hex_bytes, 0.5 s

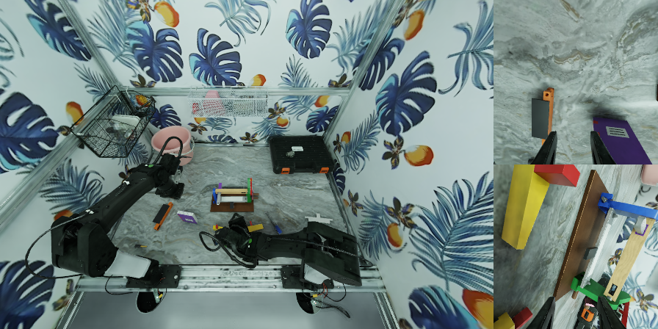R -40 736 272, -18 57 80, -30 -81 50, 42. L -326 674 363, -10 98 19, 99 12 -11, 33. Camera 808, 0 78 63, 100 0 0

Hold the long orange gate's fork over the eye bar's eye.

8008008008008008008996AB616966776729864895
